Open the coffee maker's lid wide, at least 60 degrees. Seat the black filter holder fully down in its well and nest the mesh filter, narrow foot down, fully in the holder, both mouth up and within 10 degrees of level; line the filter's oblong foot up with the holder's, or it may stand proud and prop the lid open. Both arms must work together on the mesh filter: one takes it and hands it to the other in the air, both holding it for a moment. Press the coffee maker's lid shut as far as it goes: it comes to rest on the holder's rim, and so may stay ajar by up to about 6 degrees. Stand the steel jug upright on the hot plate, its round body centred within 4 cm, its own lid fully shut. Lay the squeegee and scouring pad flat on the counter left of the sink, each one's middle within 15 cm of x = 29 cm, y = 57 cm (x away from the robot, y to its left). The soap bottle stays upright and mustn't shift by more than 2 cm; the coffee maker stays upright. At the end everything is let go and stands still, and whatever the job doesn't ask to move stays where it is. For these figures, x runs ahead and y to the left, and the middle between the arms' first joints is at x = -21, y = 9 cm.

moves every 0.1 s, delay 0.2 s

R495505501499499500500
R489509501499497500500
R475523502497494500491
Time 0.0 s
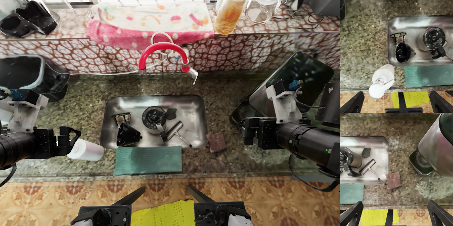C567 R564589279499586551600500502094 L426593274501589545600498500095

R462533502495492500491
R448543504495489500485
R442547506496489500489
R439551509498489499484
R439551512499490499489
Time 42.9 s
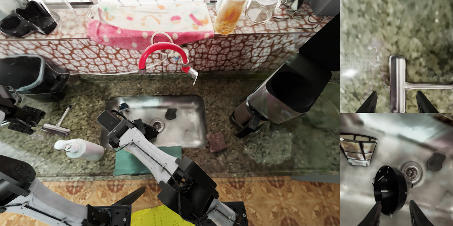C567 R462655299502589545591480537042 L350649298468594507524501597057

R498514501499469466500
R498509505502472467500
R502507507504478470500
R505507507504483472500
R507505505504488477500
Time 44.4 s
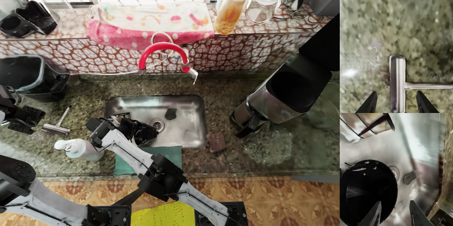C567 R460663302529579553539439569042 L350649298468594507524501597057

R498499500
hold
hold
hold
hold
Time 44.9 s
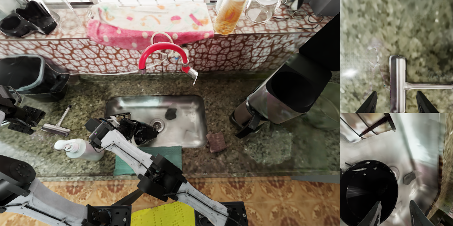C567 R460663302529579554539439569042 L350649298468594507524501597057

R502504502501498501500
R504506504502496502500
R506507507504494504500
R501494515507493509500
R493485520508493514500
R492490522507494514500
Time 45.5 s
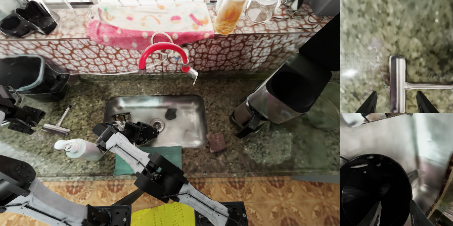C567 R465671301531577555530437571042 L350649298468594507524501597057

R491492521506496513500
R491491519505497512500
R490488518504498511500
R491488517503499510500
R493490516502499508500
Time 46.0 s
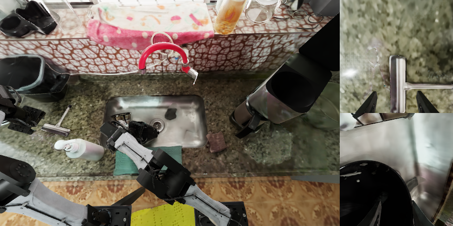C567 R465676306525576560530436570042 L350649298468594507524501597057

R495493514502499507500
R494494511501499507500
R494494508501500506500
R495494506500500506500
R495494505500500506500
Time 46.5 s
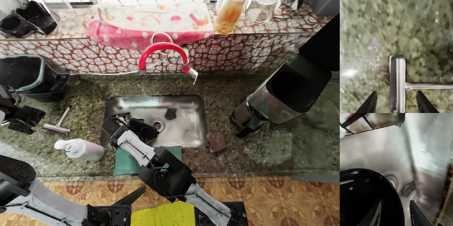C567 R465675309522576561531435569042 L350649298468594507524501597057

R495494505500500506500
R495494505501500505500
R496494505501500505460
R497494503501500504460
R498494501501500503481
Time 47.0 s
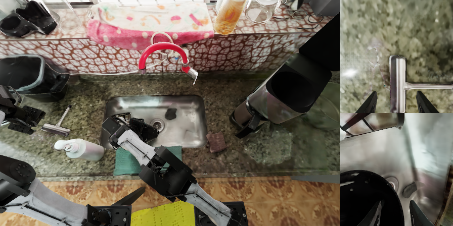C567 R465675310521577561533436570019 L350649298468594507524501597057

R498496498499500502492
R497497498499500502492
R498497498499500502492
R498496499
R499497499
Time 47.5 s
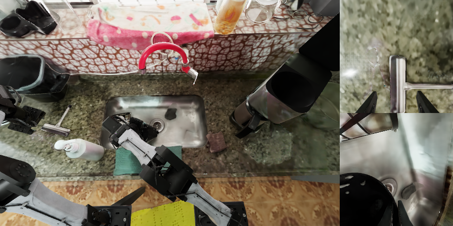C567 R465675310520576561533436569009 L350649298468594507524501597057

R500498499
hold
hold
hold
hold
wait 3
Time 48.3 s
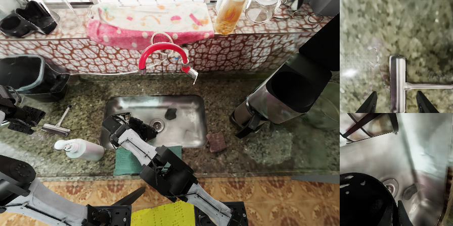C567 R464674310518578560535437570009 L350649298468594507524501597057

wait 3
R501493501
R501486501
R501470501 L507497501500502499500
R502454502502500500492 L513495501501504499500
R510438507508502500492 L532487503501510497506
R518426511514503501492 L549477507502515496506
R535420510518506500492 L564466515504520496509
R551423506519509499492 L574464517503524496506
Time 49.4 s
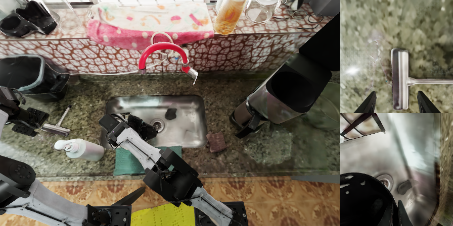C567 R466660310517576563537436567009 L357650297471596506529503596063

R560429500518510500492 L578471518500527498509
R562433495516511501492 L579480517497529499507
R562436490513511504492 L578489519494531502510
R561437488512512507492 L576493520493533505507
R564441485510513510492 L573498519493533509511
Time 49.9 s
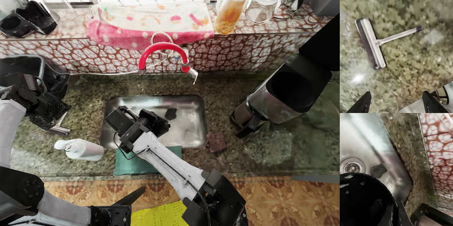C567 R489631306523565573546427551009 L388639305476596515560503580078

R567445483509514512492 L571501518494532511508
R568448484509517516492 L567497543514524514507
R566450485508518520492 L563491571534516514500
R564451489508519524492 L562503563538513506500
R562453490509520527492 L563512547535512500500
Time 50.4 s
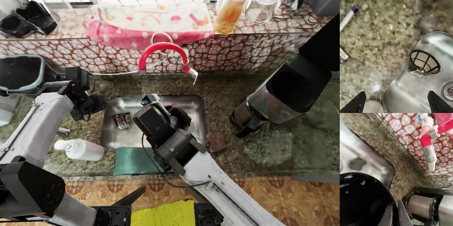C567 R517605299525559577569433528009 L420643316472593525586513550091

R561454493511521529492 L550523524528510496500
R558450497513521530492 L538527514523508495500
R556444502517521532492 L520524513522505497500
R556440504521522533493 L510521514522503498500
R555440506523521534493 L504518512522502500500
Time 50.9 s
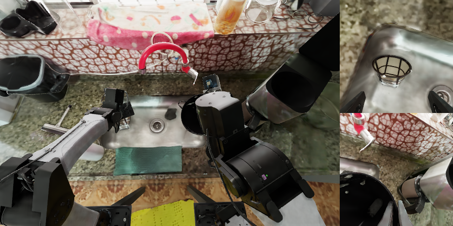C567 R546585295530556577592461492009 L439661318477585548592504538091

R555441508524520534493 L503519510520501501500
R556441511526519532493 L501530498512501502500
R557443512526518530493 L500542486504502503500
R560451515522515524493 L499542481498502503500
R564458518518514518493 L499535482496502503500
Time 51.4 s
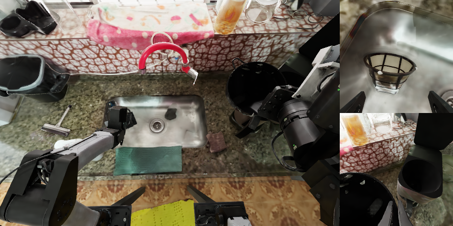C567 R575562293539544581588507453008 L438675312476579557592500539091

R564477517507510507493 L501516496
R562490515497507498493 L502505504502502501500
R551509514488502494493 L503501506503502501500
R543519515483498492493 L503502505
R529528517483495496493 L503502504
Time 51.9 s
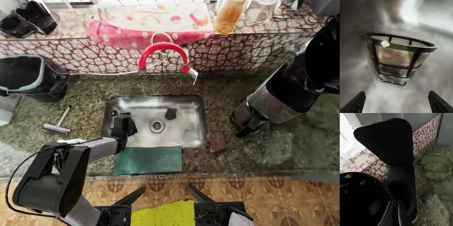C567 R601552294553541575574522436008 L437683306475581553592504538091

R520531519485494499493 L502503503
R514531521488495502493 L502503502
R512530522490495504493 L501503501
R513530522491496505493
R514531522491497506493
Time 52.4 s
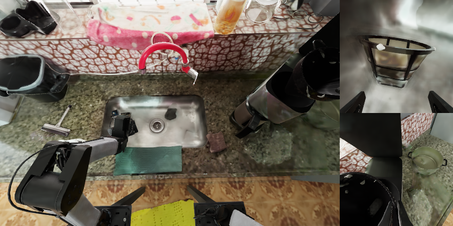C567 R611566297551557564574508434008 L438683308475580555593504537091

R513531521491497506493
R513531521491497506493
R511525519493497505493
R510519516495497504493
R507510514498497502493
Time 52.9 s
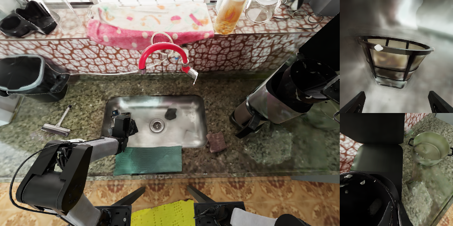C567 R615578301545570556574507433008 L438683308475580555593504537091

R505504512500497500493
R505501512500497499493
R505501512501497499493
R505501512501497499493
R505502512501497499493
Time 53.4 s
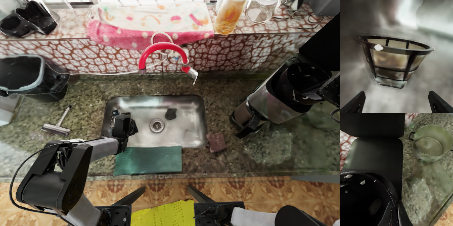C567 R616580301543572554574507433008 L438683308475580555593504537091

R506501512
R505500509
R504497506
R501496503
R501496501
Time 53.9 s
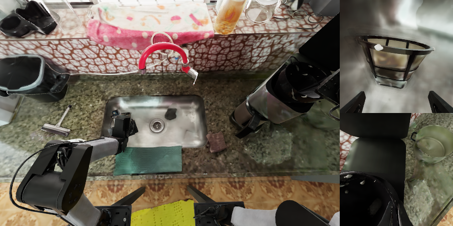C567 R617581304542572555576506435008 L438683308475580555593504537091

hold
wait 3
R500502499
R500505500
R500509499
R499513498
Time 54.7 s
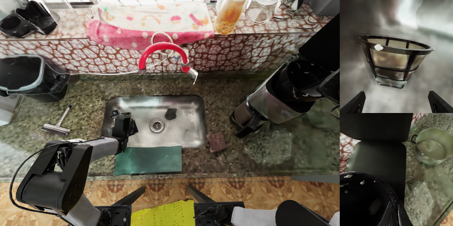C567 R617580305542571557576507435008 L438683308475580555593504537091

R498512497
R497504495
R496496495
R496493494
R497494495
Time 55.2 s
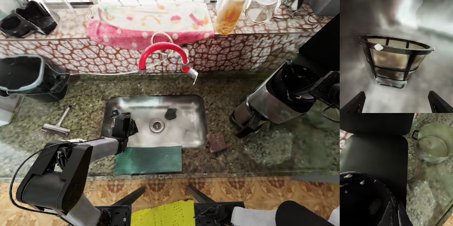C567 R618586306541573555576506435008 L438683308475580555593504537091

R496496494
R496498494
R496498494
R496497494
R498497497
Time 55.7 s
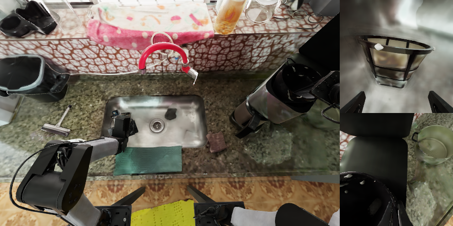C567 R618586305542572556576506435008 L438683308475580555593504537091

R499499498
hold
R500503500
R500502500
hold
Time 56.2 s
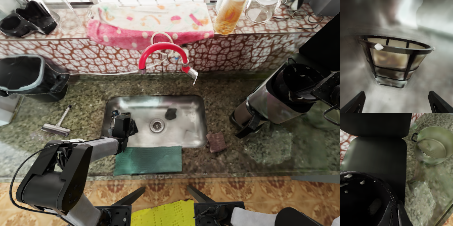C567 R617584304542571557576507435008 L438683308475580555593504537091

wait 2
R500502500 L498504502
R500503501 L496508504
R500504501 L492517509500499499500
R500504501 L490520515
R501503500 L489519520504499498500
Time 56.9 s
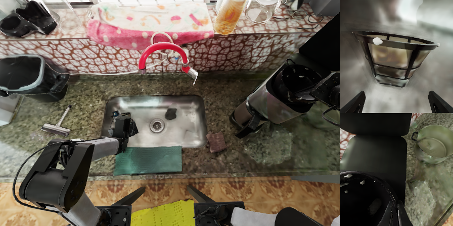C567 R617586304542572556576506435008 L437687306475581552593506536091

R500502500 L491514524506500498500
R500500500 L495506524507501498500
R500499500 L497501523507502498500
R500499500 L499496520506501497500
R500499501 L499496515504501498500
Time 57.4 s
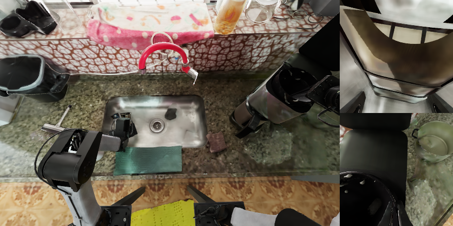C567 R617588304541573555576506435008 L434696308473582551592506538091

R500500501 L500495512504501498500
R500501501 L500495511503501498500
R499504500 L500495510503501498500
R498506501 L500496510503501498500
R499506501 L500496509503501499460
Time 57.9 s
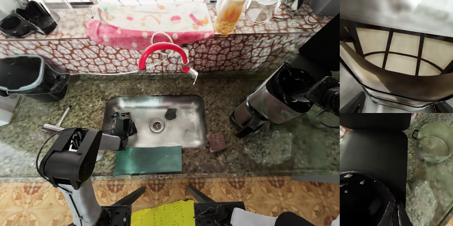C567 R617589304542571556576507435008 L433696310474581552592505538091

R499506501 L501496507503501499460
R498506501 L501498504502501500460
R498506500 L500499502501500500460
R498506500 L500500501500500500460
R498506500
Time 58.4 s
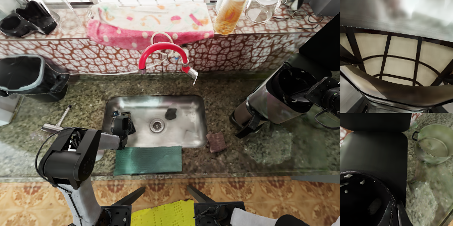C567 R617589305543570557576507435008 L434696312476580555593503537074

R498506500
R498506499
R498506499
R498506499
R498506499
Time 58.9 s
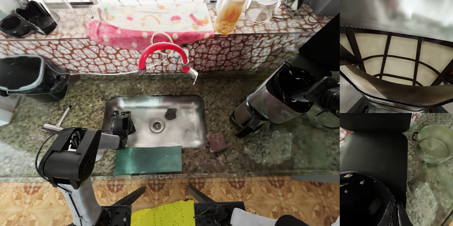C567 R617589305543570557576507435008 L434695312476580555593503537074

R499506499
R499505499
R499505499
R499505499
R499505498
R499505499
R499505499
R499505499
R499504499
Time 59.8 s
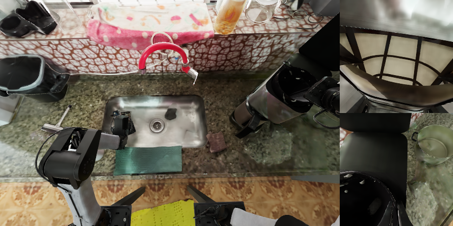C567 R617589305543570557575507435008 L434696312476580555593503537073

R500504500
R500504500
R500504500
R500503500
R500503500
R500503500
R500503500
R500503500
R500503500
R500502500499500500514 L501493500
R500500500500500500509 L503487500
R500500500500500500507 L509473500500501500490
R503501498 L514457502501502501490
R503495498 L526444500503508503490
R503488498 L537439496504513506490
R501474497 L549444486503523505490
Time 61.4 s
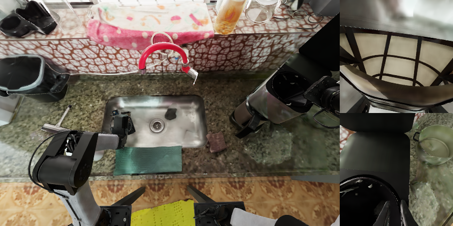C567 R616589305542570558576507436017 L436688312477581554594504535073

R499460496 L554451475501530504490
R486451490506498498500 L553458470500535499490
R473443485513495497500 L554461471501539495490
R451448476516490500509 L554464471502541491490
R435447470520486502509 L556466470503543489490
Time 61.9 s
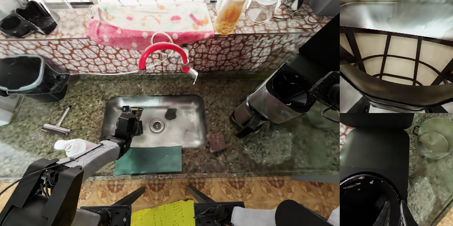C567 R614586304538576553576507435017 L454669308493577563600504506073

R423458470522483507510 L558465467504545487490
R419471475522481511505 L559463465505546486490
R420492485521480517507 L559460462508547485490
R424505494520480520505 L559458459509547485490
R428513502520480523506 L555460458510544485490
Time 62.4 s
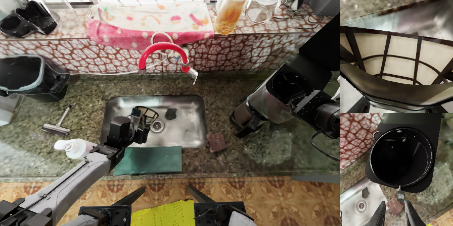C567 R583585288511576564584527453032 L473654298538571559589491455073

R429512507521480523500 L551461458510541486490
R431511510523480524500 L542465463510535487490
R432510511524480524500 L535469467509531489490
R434509513523480525500 L527474474508524491490
R435508514523480525500 L522477479507519492490
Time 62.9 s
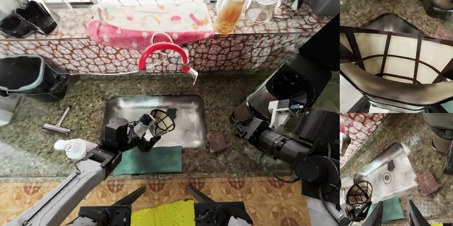C567 R554609282468573560575559470037 L488643288569559542560485422073

R442503517523481522500 L517479485506513494490
R447499518523482520500 L513480489506509495490
R458488522523485515500 L510482492505507495490
R464485524522487512500 L509483493505506496490
R476479524522491508500 L508484494504506496490
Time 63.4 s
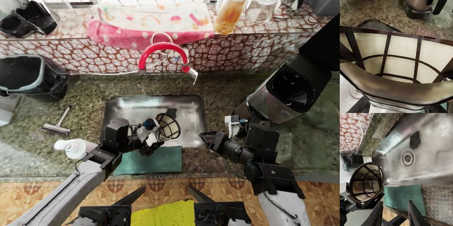C567 R532627279437559550559578481037 L492641284575556535551485415073

R483476521521494505500 L507485494504505496490
R491471519521496503500 L507486495504504497490
R495470518520497501500 L505491497503503498490
R498471516518498501500 L503496499
R498473514517498500500
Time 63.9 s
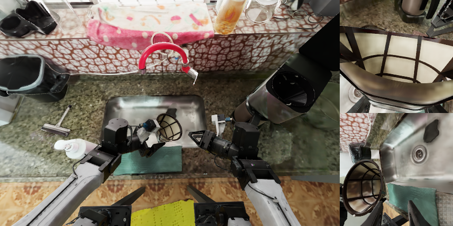C567 R524630281428551547553584489037 L493638283578553534547486413073

R498474513517498500500
R499474513517498500500 L499500502
R499475512516499500500 L499500502
R499478510513499500500
R500483508511499499500
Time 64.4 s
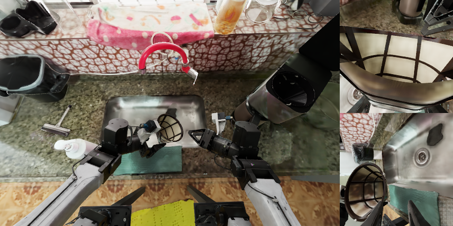C567 R524628283427548549552585494037 L494637282579552533546487412073

R500490506507499499500
R500494504504500499500
R500496502
R500497501
R501499501
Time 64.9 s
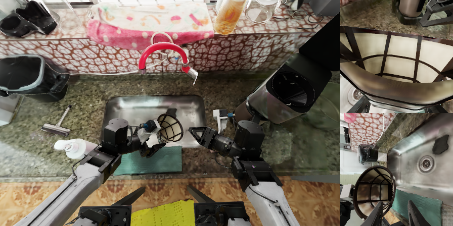C567 R523624285427543553552585502037 L494637282579552533545487412073

hold
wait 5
R497501503499501499500
R493503506498502499500
R485508511497503499500
R480512517496505499500
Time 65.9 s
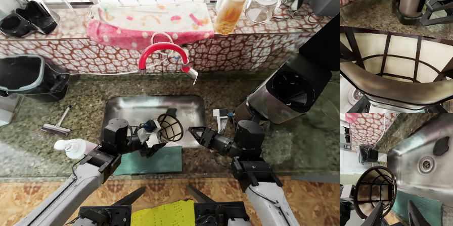C567 R523623285427543553553585503037 L494637282579551533545487412073

R480516520496506499500
R483515522498506500500
R490510520499506500500
R494507517500505500500
R498503512500504501500
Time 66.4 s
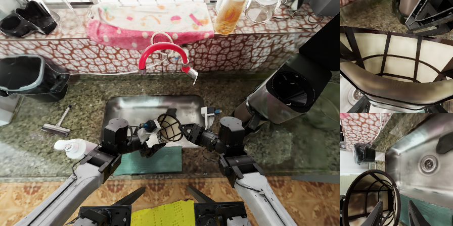C567 R513628290429547552555584500037 L494637282579551533545487412073

R500502509500503501500
R500502506
R500503504
R500504503
R500504503
